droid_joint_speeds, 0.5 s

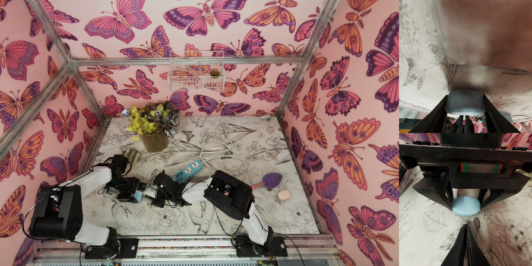R joints 63 120 65 18 -14 -15, 203 185 31, 13 80 -59, 99 -12 5, 7. L joints -3 87 43 -49 18 -87, 212 240 20, -4 -32 -95, 99 -10 -1, 58. Camera -120 -58 888, 63 0 -77, -1 -100 -1

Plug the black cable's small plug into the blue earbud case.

[0.00, 0.00, 0.00, 0.01, 0.00, 0.00, 1.00, 0.00, 0.00, 0.00, 0.00, 0.00, 0.00, 0.52]
